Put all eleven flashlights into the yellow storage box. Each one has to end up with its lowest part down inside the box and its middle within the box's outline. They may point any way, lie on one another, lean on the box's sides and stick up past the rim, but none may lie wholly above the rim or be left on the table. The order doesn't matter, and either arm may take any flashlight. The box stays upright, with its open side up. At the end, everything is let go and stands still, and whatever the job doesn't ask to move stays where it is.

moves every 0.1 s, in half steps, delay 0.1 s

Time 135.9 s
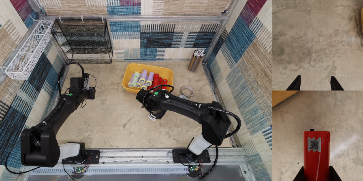C556 R534700345518594528577504437035 L434690378504571570600501493047

R536476643494456491490
R526488653496454493490
R516486663501452499490
R511480671506452503490
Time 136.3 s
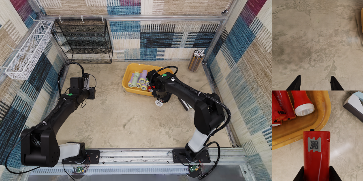C556 R544696370519595525585496448035 L434690378504571570600501493047

R512480673507454504490
R511480663507456504490
R508482651506458503490
R503496617504464501490
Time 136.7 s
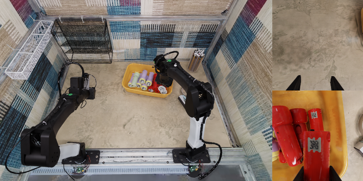C556 R549696394514595528592497462035 L434690378504571570600501493047

R502510588501470501490
R497534545499480501490
R493548527501486501490
R488542517506492503490
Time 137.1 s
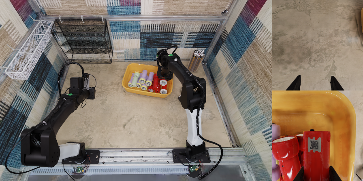C556 R551700410510595529597497474035 L434690378504571570600501493047

R487534518507494504490
R487520524511496506490
R487512527513498507490
R490506524511500506514
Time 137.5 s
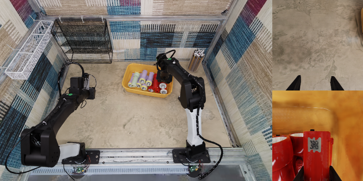C556 R551709409510596526597496478035 L434690378504571570600501493047

R493500515507500504510
R493498510504500501509
R491496511
R491494511
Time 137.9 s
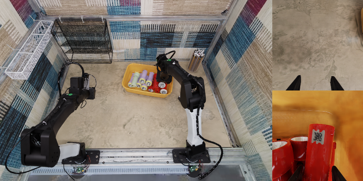C556 R551710411509595529597497478045 L434690378504571570600501493047

R491494511
R491494511
R493494513
R493494513
R494494511
R494494511
R494494511
R494494511
R494494511
R496494510
R496494510
R496496510
R496496510
R496496510
R496496510
R494496508
R494496508
R497496508
R497496508
R497496508
R496484507
R496470507
R496438507
R497412503
